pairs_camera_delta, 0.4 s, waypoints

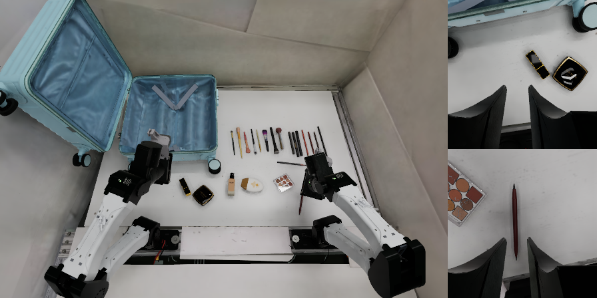R 322 167 941, 11 11 99, 96 25 -13, 27. L -207 80 854, 11 -19 97, 99 15 -8, 28. Camera 965, 0 -51 -86

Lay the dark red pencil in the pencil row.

R: position x=-2 y=+7 z=+12 rotation rx=+0.4 ry=+1.4 rz=+0.5 grip=+1 | L: position x=+0 y=+0 z=+0 rotation rx=+0.0 ry=+0.0 rz=+0.1 grip=+1
